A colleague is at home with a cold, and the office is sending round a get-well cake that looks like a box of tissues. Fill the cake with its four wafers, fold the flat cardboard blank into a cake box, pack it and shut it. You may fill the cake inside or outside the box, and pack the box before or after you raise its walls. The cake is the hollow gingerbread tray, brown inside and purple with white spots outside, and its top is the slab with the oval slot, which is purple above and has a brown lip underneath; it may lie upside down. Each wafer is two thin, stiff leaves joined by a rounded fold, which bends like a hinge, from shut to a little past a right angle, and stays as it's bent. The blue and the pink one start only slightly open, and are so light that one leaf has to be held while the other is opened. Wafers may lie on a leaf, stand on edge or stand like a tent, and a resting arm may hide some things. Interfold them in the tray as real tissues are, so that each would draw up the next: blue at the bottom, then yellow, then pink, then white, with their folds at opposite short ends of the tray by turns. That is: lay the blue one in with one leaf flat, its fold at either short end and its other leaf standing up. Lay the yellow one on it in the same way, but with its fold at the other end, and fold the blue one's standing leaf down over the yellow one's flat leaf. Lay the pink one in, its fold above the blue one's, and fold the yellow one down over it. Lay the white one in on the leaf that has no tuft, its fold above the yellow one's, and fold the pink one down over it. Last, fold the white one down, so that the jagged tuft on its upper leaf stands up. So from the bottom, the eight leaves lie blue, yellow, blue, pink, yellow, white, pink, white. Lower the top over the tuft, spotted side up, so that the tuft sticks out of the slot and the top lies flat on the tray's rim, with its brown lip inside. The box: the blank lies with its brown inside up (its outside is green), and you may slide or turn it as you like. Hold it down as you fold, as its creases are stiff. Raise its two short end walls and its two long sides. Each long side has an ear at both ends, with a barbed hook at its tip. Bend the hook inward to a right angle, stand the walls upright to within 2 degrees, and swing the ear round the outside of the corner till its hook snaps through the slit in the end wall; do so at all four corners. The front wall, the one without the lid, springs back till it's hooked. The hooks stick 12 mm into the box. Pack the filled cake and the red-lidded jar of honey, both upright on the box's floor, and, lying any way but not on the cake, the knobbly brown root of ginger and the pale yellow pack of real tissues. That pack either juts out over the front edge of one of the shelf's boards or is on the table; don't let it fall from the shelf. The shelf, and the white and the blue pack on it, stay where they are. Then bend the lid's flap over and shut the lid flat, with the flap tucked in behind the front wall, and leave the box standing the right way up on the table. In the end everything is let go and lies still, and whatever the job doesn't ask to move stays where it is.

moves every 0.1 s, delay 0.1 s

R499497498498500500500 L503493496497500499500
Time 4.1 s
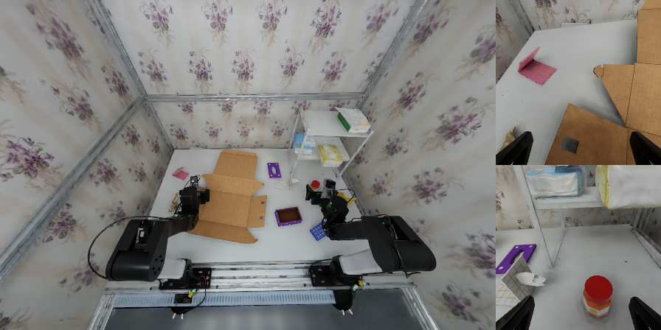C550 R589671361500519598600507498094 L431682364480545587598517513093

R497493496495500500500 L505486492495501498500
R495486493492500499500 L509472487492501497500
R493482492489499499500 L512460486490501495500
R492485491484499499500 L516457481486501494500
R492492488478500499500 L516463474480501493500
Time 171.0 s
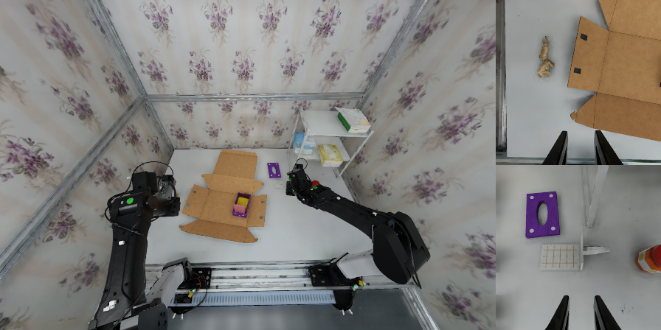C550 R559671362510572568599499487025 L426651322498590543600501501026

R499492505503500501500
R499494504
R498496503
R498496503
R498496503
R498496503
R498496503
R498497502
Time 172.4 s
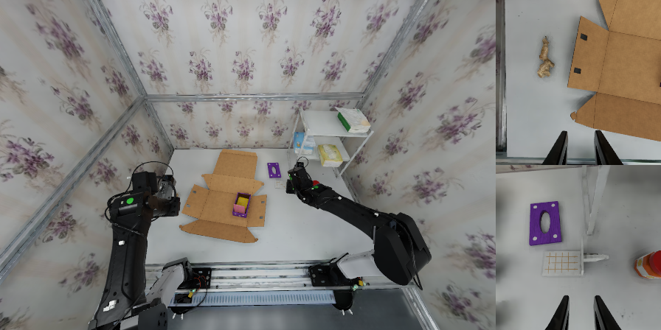C550 R559668364509570571599501486025 L426651322498590543600501501026

R503501496
R503503495497500498500
R503504495497500498500
R503504496497500498500
R502504496
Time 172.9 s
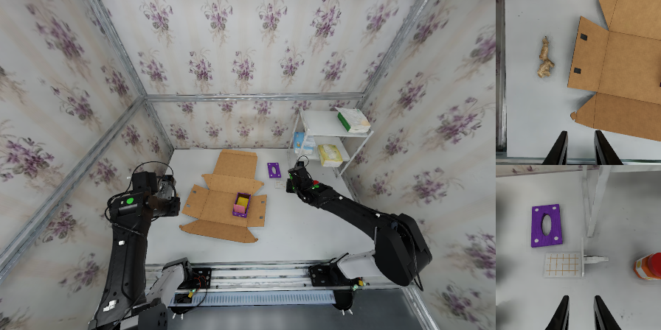C550 R559667364509569571599501487025 L426651322498590543600501501026

R502503496
R502503496
R502504496
R502504496
R502504496
R502504496
R502504496
R502503497
R501502498
R501501499
hold
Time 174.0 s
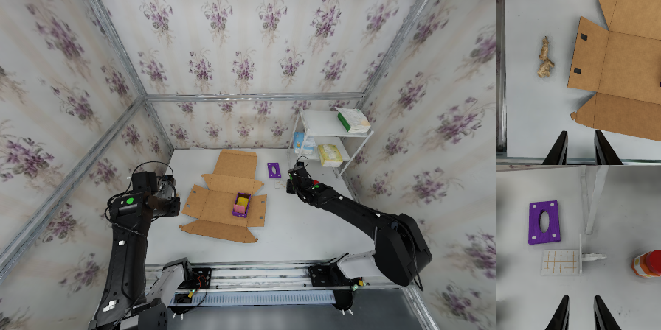C550 R559667363510571570599499487025 L426651322498590543600501501026

hold
R502509509
R503518518501498500500
R503524524
R500529525500497501500
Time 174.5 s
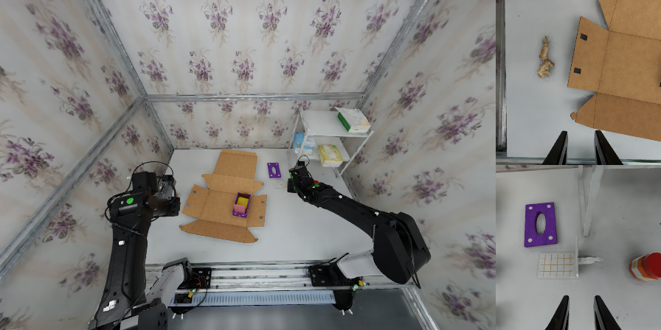C550 R562670367512570570599498485025 L426651322498590543600501501026

R496528522500496502500
R495526521500496502500
R494520517500497502500
R494516514500497502500
R493509510501497503500
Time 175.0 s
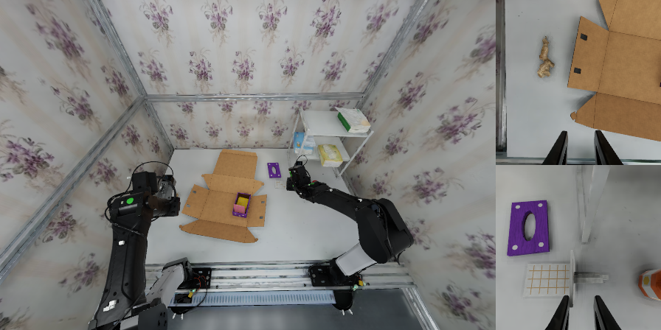C550 R563677373512571570599497486025 L426651322498590543600501501026

R493505508501498503500
R494505505501498503500
R494507504
R494508503
R495508502
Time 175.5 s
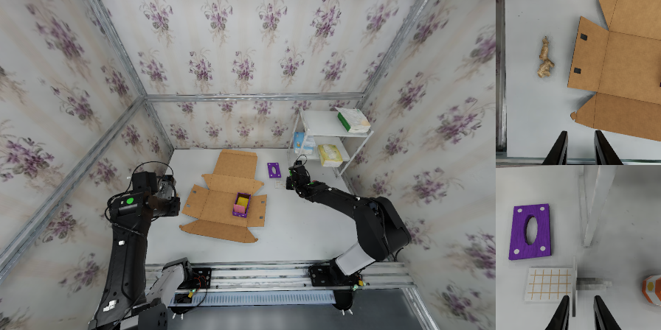C550 R563677374511570571599498487025 L426651322498590543600501501026

R495509502
R495509502
R495509502
R495509502
R495509502
R495509502
R496508501
R498506500
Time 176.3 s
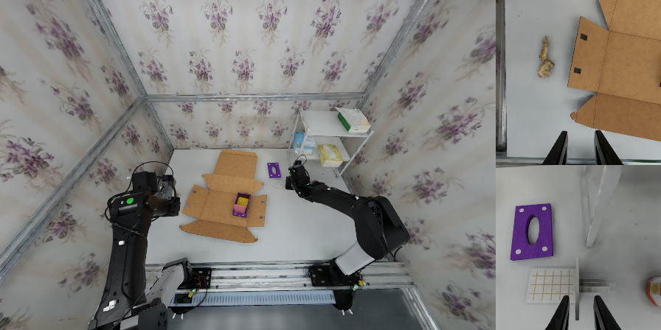C550 R562678375509570571599499488025 L426651322498590543600501501026

R499503500
R500503499
R500503499
R501503499
R501503499
R501503499
R501503499
R501503499
R501503498
R500503499
R500502498
R500502498499500499495
R500502498499500499495
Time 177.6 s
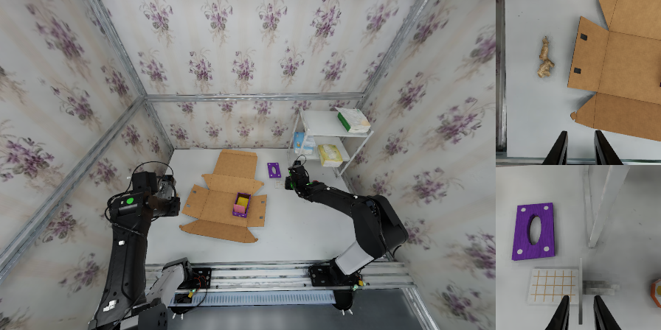C550 R561679375508570571599500488023 L426651322498590543600501501026

R500502499499500499490
R500502499499500499490
R500502498499500499491
R500501499500500500494
R500500499500500500495
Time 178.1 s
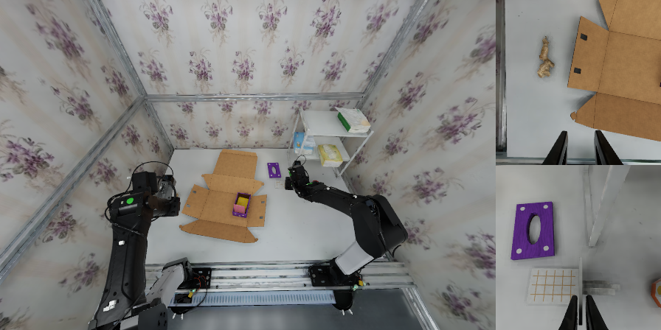C550 R561679375508570571599500488006 L426651322498590543600501501026

R500500499500500500495
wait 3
R500501498500500500505
R500500498
R500500499
hold
hold
R500485496
R500470494
R494450491502496501500
R486430491505492503500
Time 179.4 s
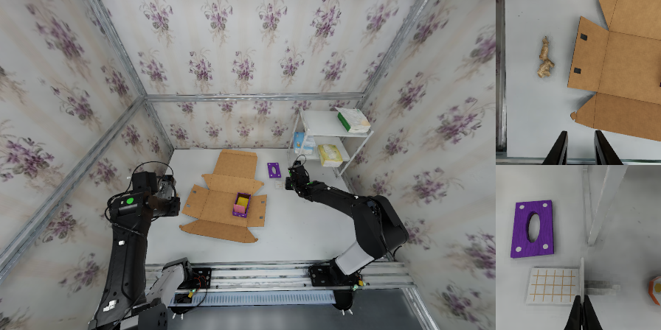C550 R561676374509571570599499489003 L426651322498590543600501501026

R477428493509486506500
R471436493510481507500
R466451492510478506500
R464456492510476505500
R461454493512474504500
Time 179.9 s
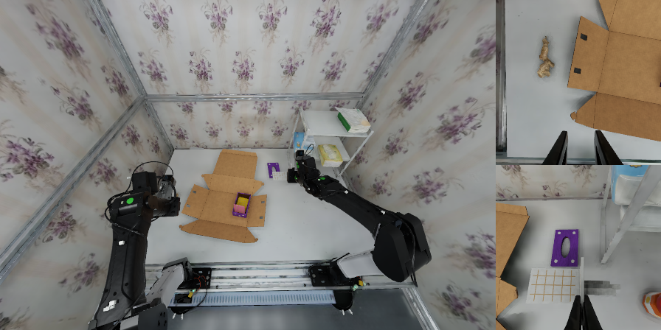C550 R555656373492563577600507505003 L426651322498590543600501501026

R460448494514473505500
R458445494516473505500
R457446494517472505500
R457451492517472505500
R457454491517472504500
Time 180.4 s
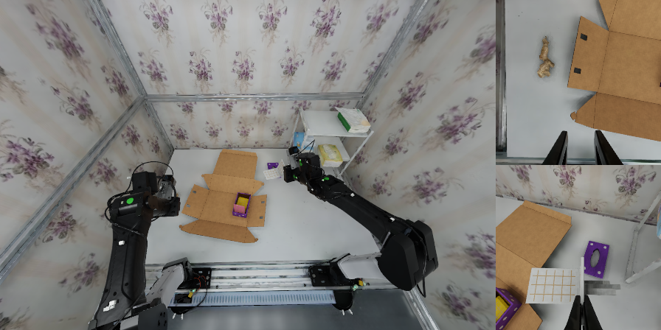C550 R543646372467555577594507535003 L426651322498590543600501501026

R457458490517471503500
R456460490517471503500
R456468490516471503500
R456476490515470502500
R455489491513470501500
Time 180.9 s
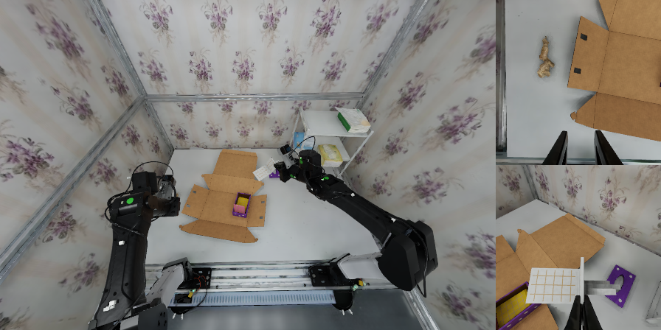C550 R530638369443544569578502563003 L426651322498590543600501501026

R455497490512470500500
R456505490511469500500
R456509489510469501500
R458514489509470502500
R460519488508470502500
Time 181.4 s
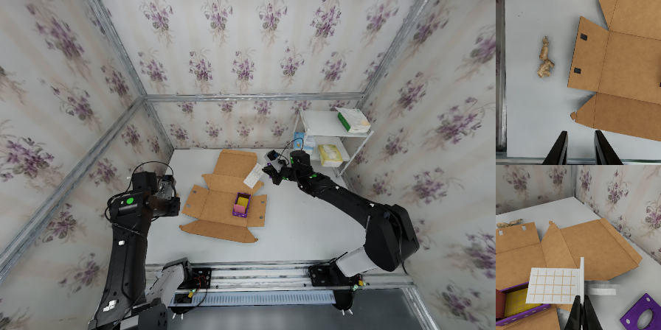C550 R516646367424542549553496585003 L426651322498590543600501501026

R466521486507474503500
R471522485507478503500
R480518483506485504500
R486519480505490503500
R490517478503493503500
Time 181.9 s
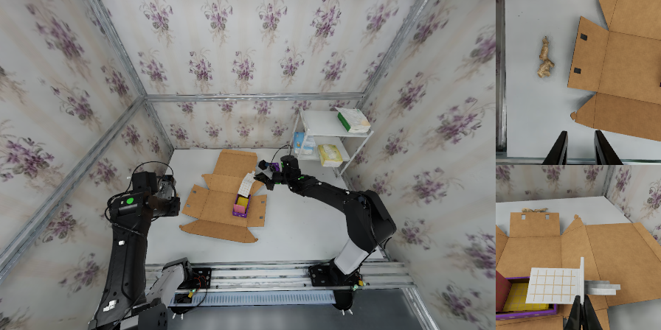C550 R507658364414541532531493595003 L426651322498590543600501501026

R491513479502495503500
R492506483502496503500
R493502486502497503500
R494497490502497503500
R495494493502498502500
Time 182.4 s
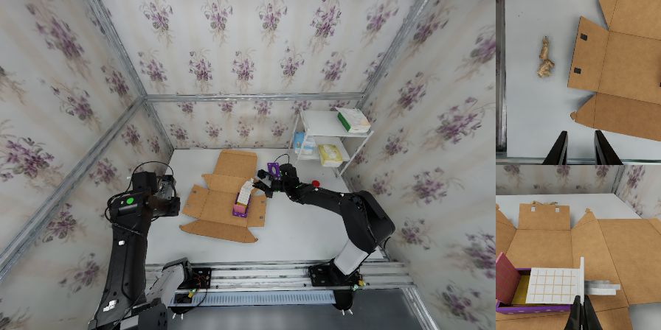C550 R506665358413540529528491596003 L426651322498590543600501501026

R496493494
R496494494
R496494494
R496494494
R496494494
R497494495
R498494496
R499494497
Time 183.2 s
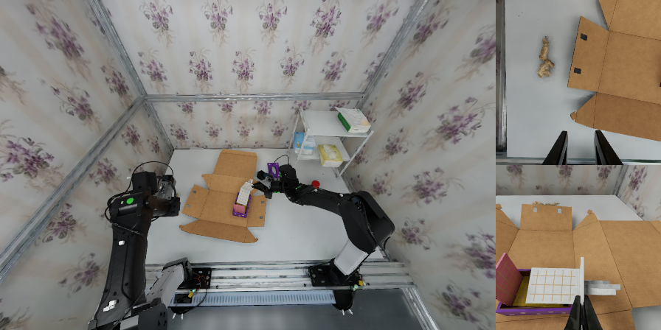C550 R505665357413540528527491596003 L426651322498590543600501501026

R499494497
R499494497
R499494497
R499494498
R499494498
R499494498
R500494498
R500494498
R500495498
R500496498
R499497498
R499497499
R499497499
R500497499
R500497499
R500497499
R500497499
R500497499
R500497499
R500498499
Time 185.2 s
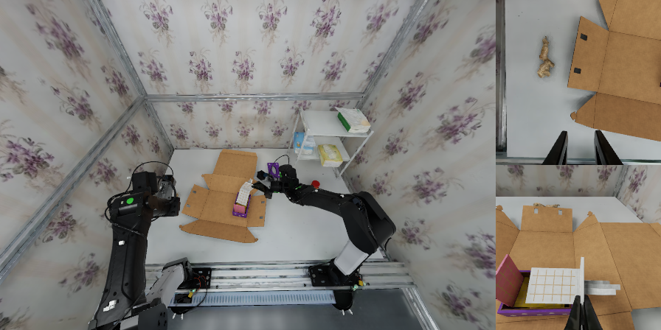C550 R505664357412539529527490596003 L426651322498590543600501501026

hold
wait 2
R499501497
R498502495
R497502493
R497501493
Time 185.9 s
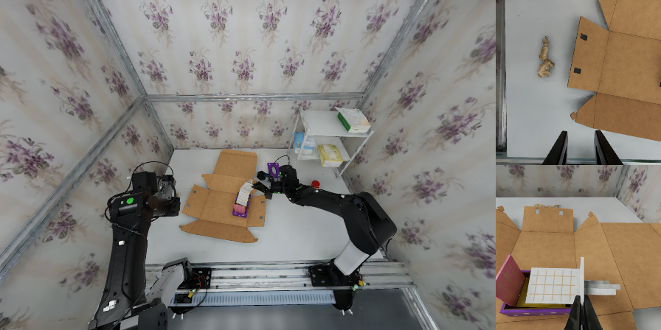C550 R505664356412539528526491596003 L426651322498590543600501501026

R497500494501499501500
R498500495
R498500496
R497500495
R497500495
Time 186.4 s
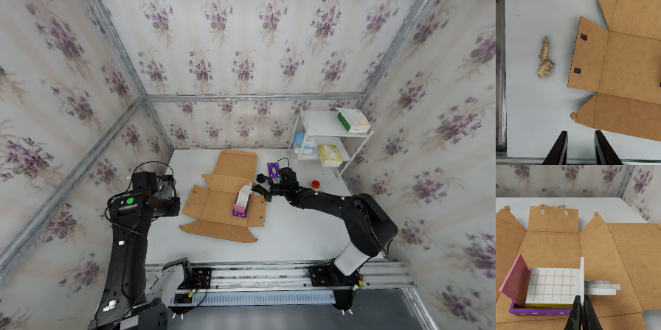C550 R504665353411538526525491596003 L426651322498590543600501501026

R497500495
R499501498
hold
R500500503
R500500504
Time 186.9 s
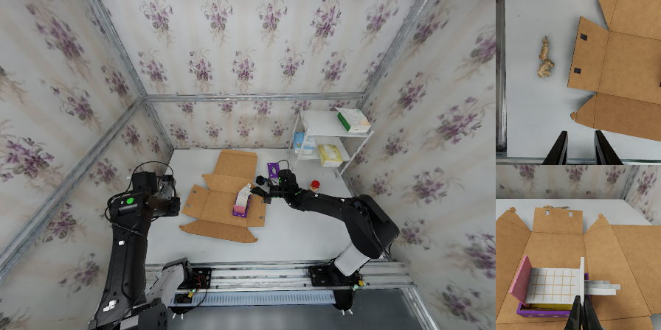C550 R503665351411537525524491597003 L426651322498590543600501501026

R500500503
R501500503
R501500503
R500500503
R500501503
R500501503
R501501503
R501501503
R501501503
R501504503
R500507503
R500509503
R500511503
R500514503
R500517503
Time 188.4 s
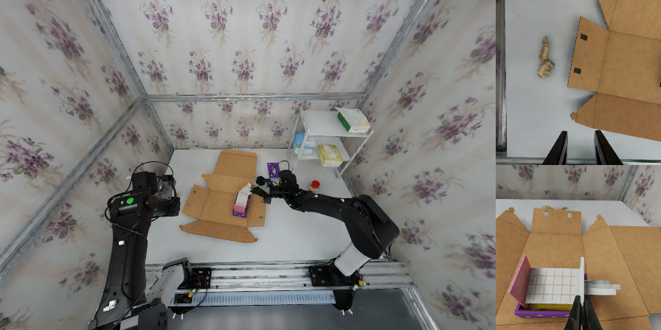C550 R503665351411536527525490596003 L426651322498590543600501501026

R501518503
R502518502
R501520501496501495500
R501522501494501492500
R500523501493500489500
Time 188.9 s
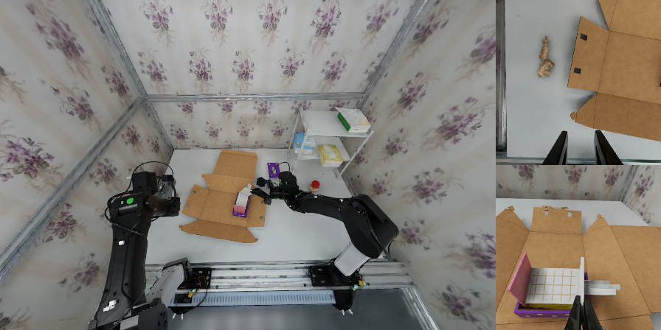C550 R504667350411537527525490596003 L426651322498590543600501501026

R499522502492500488500
R497518503493500488500
R498519502493500488500
R498521502493500487500
R498521502493499487500
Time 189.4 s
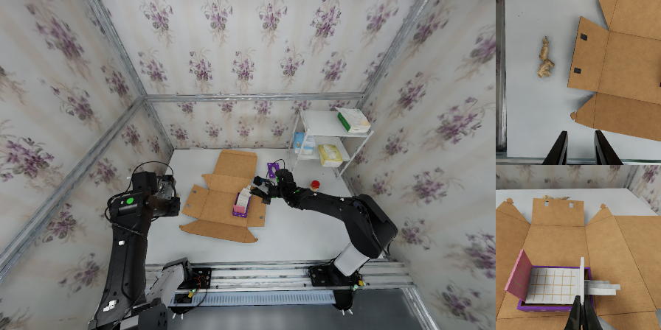C550 R503668351415546524524493597003 L426651322498590543600501501026

R498521503493499486500
R498520503493499485500
R498520502492500485500
R498520502492499485500
R498521501491499484500
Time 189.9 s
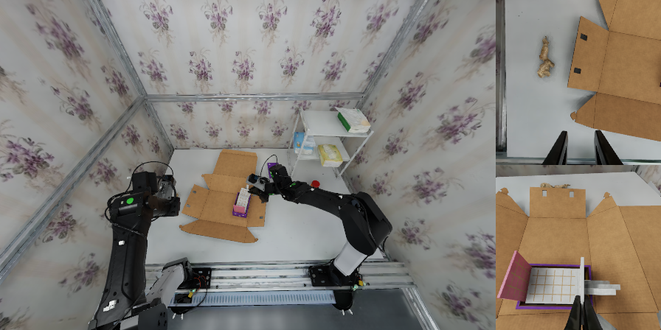C550 R500668352419555521523496597003 L426651322498590543600501501026

R499522501491499484500
R499521501492500485500
R499521501493500485500
R501520500494500488500
R501518502497500491500
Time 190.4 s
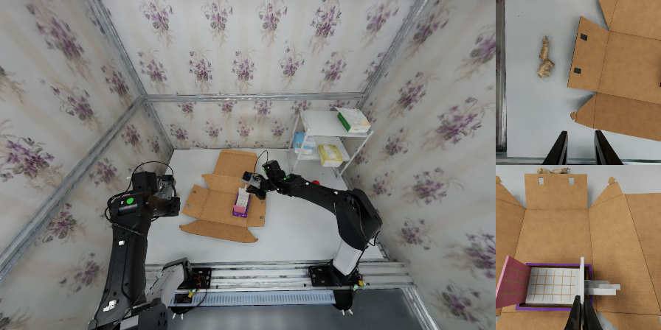C550 R497669353427566517522499598003 L426651322498590543600501501026

R502516504498499494500
R499513507500499496500
R498511508500499496500
R499511507500499497500
R499510506500499497500
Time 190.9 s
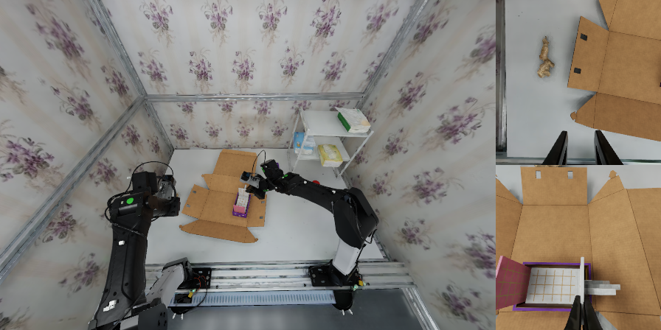C550 R497670354428568518522498598003 L426651322498590543600501501026

R500511504499499497500
R500511504499500497500
R500511504499500496500
R500511504499500497500
R500511504499500497500
R500511504499499497500
R500511504499499497500
R500511504499499497500
R500511504499499497500
R500511504499499497500
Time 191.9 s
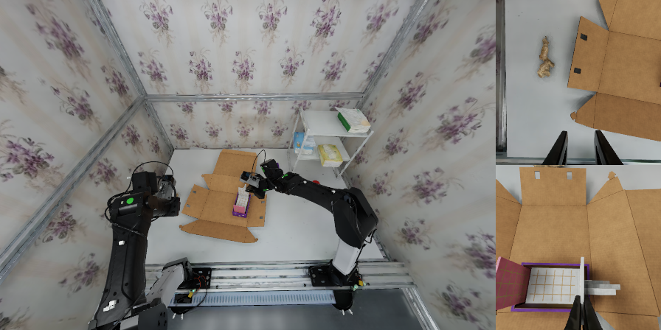C550 R497670355429568518522498598003 L426651322498590543600501501026

R500510502499500497500
R501507500
R501503500
hold
hold
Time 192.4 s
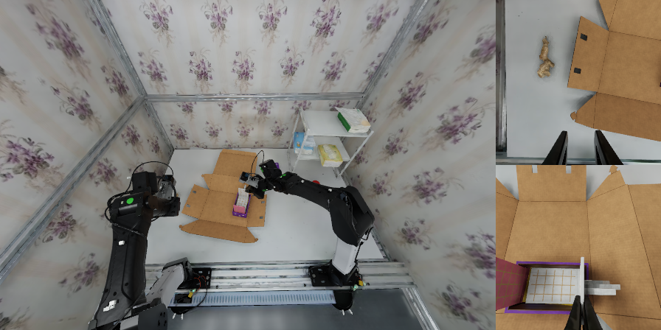C550 R497673355430569517522498598003 L426651322498590543600501501026

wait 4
R501501500499500499514
R501501500499500499514
R500501500500500500510
R501502499
R501503499
R501503499
R501503499
R501503499
R506489496
R512475494
R511465475502501495500
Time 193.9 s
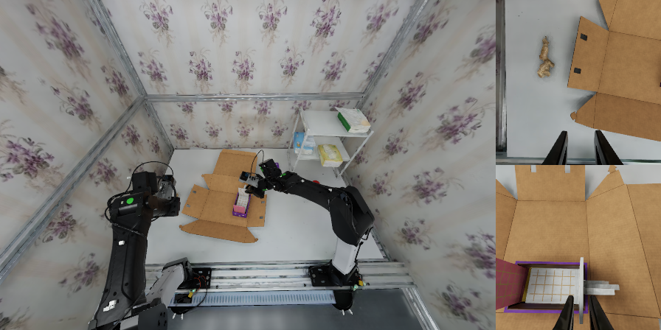C550 R498673355431571516522498598016 L426651322498590543600501501026

R507453457506501492500
R500454446511503488500
R493468436511504484500
R490493444510508479500
R491511457510512476500
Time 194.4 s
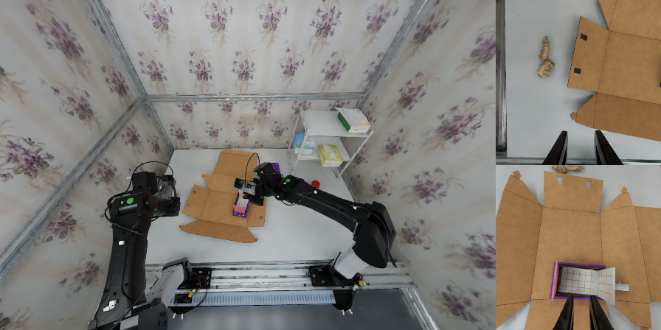C550 R492657334439576524517482597016 L426651322498590543600501501026

R488517474512514477500
R482516486514514481500
R489526500511512486500
R499534508508511491500
R507528520505509496500
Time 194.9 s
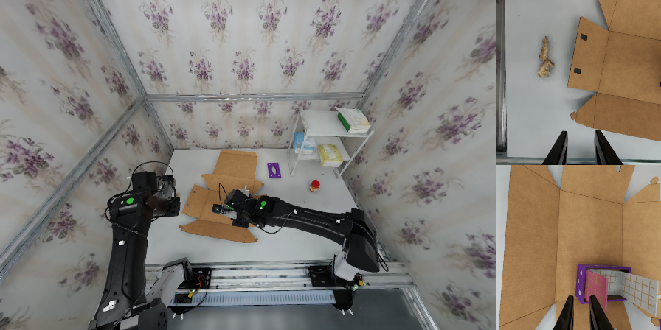C550 R483665322459583536515467593016 L426651322498590543600501501026

R509520530504507499500
R508510536503505501500
R507505538502503502500
R506508534
R504511531
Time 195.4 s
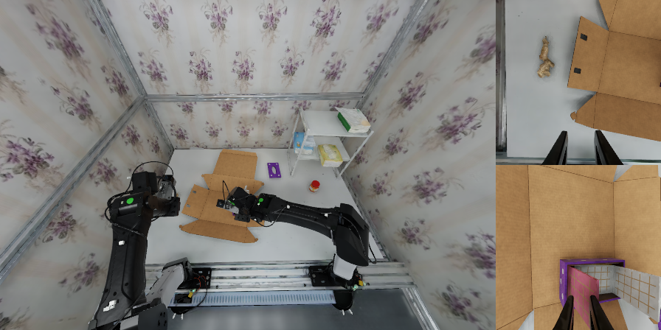C550 R488673334465584542521464591016 L426651322498590543600501501026

R501515527
R500518525
R499521520
R499524516
R500524511
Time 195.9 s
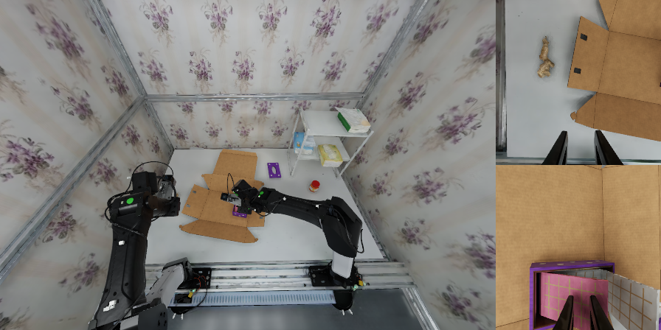C550 R489679343465583542521463590016 L426651322498590543600501501026

R500523508
R500518506
R500514505
R500510504
R501507503
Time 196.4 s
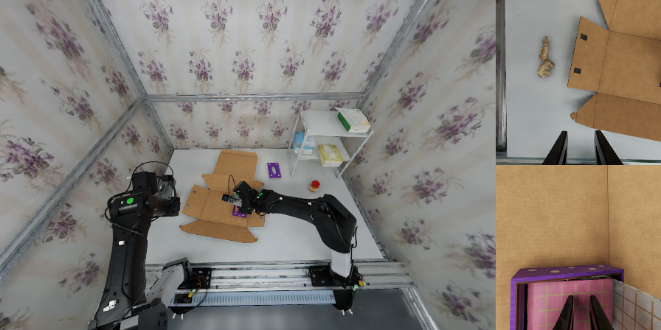C550 R489685346464583542521463590016 L426651322498590543600501501026

R501506502
R502506501
R502498499
R502491497
R502483495
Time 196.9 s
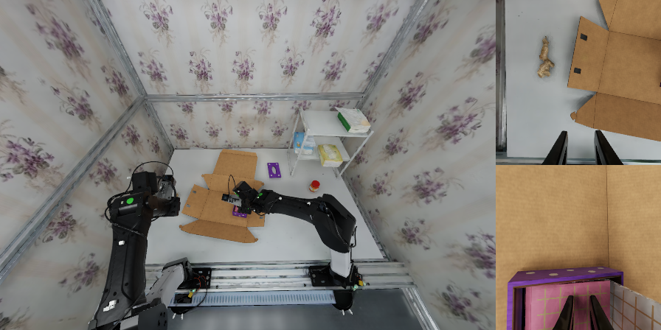C550 R489686346463583543521463590016 L426651322498590543600501501026

R502474493
R500465494
R500458494
R499460495501501503500
R500466494501501503500
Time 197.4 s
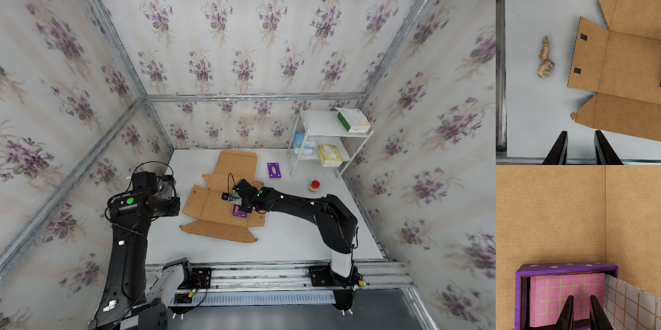C550 R489681345465584541520464591016 L426651322498590543600501501026

R501476495
R502482495
R501483497
R499482498501502503500
R498481498501502503500
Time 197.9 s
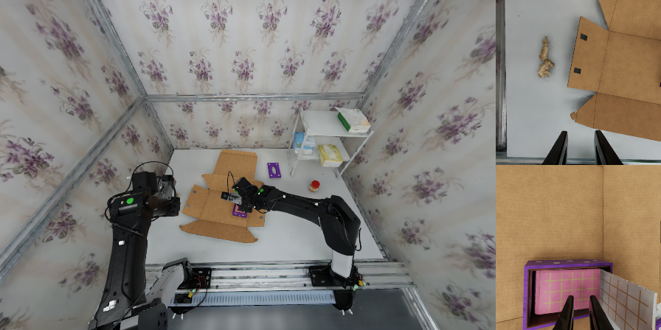C550 R490678344466585540519464591016 L426651322498590543600501501026

R498481499502502504500
R498482499502502504500
R499483499502502503500
R499483500502502503500
R500483500502502503500
R500483500501502504500
R499483500501502504500
R499483500501502504500
R500483500501502504500
R500483500502502504500
R500483500501502504500
R499483500501502504500
R500474499502502504535 L506494513498501499500
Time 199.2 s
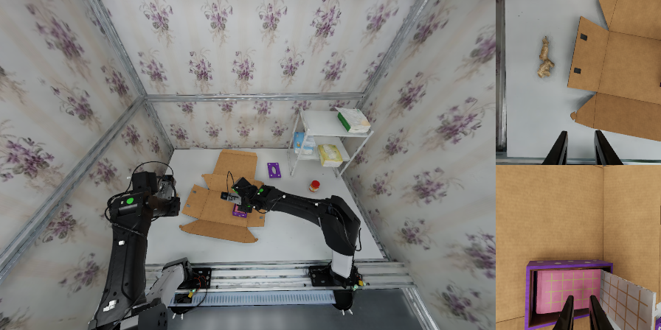C550 R489678344465585540519464591016 L426651322498590543600501501026

R501465497502503504535 L513488526496503497500
R507458498502505506519 L525483543494504497500
R512453498503508507500 L532483551493504497500
R526459501503513510500 L540490549491503498500
R537469504503518511500 L543492545492501498500
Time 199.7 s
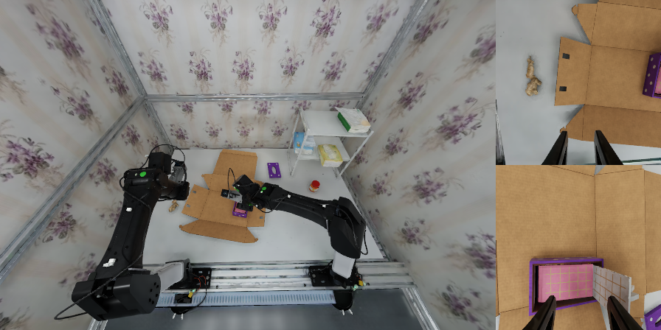C550 R490670343464583543522463590051 L435647338505593537600498492026

R548481506503521513500 L547499541491500499500
R550485512504524514500 L549504537491500500500
R548484516506525516500 L552510532490500502500
R544481518507526518500 L554513528491500502500
R541482521508526519500 L555517522491500503500
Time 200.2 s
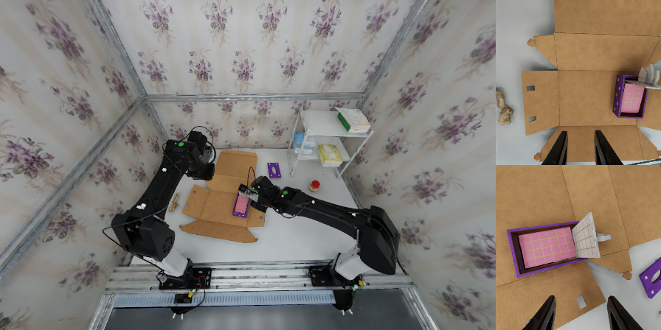C550 R511667344467578553549466580051 L460648358510596527598495483026

R539485524508526519500 L556521518492500504500
R536489529508526519500 L557524512492500505500
R534492532508525519500 L557527509493500505500
R530494537508525519500 L553529503493499506500
R528496540509525519500 L548531499494499506500
